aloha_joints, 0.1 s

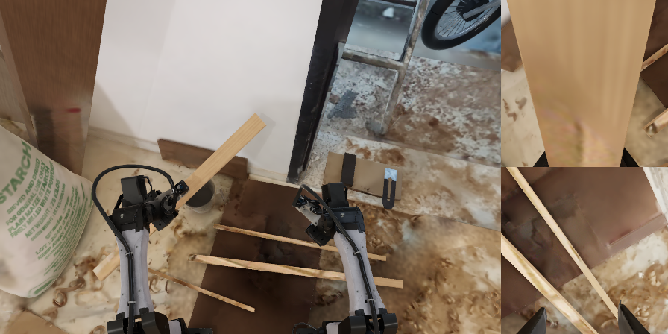R joints 3 87 80 -71 -4 -42, 306 -198 194, 22 10 -97, 72 -69 9, 54. L joints 12 88 87 -64 19 60, 360 253 244, 47 -22 -86, -73 -65 -23, 47. Camera 0 -1 1186, 46 1 -89, 0 -100 -1
[0.212, 1.533, 1.517, -1.116, 0.328, 1.045, 0.51, 0.058, 1.511, 1.403, -1.241, -0.078, -0.739, 0.59]

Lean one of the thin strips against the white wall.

[0.274, 1.540, 1.656, -1.068, 0.470, 0.946, 0.02, 0.099, 1.573, 1.343, -1.210, -0.053, -0.824, 0.51]
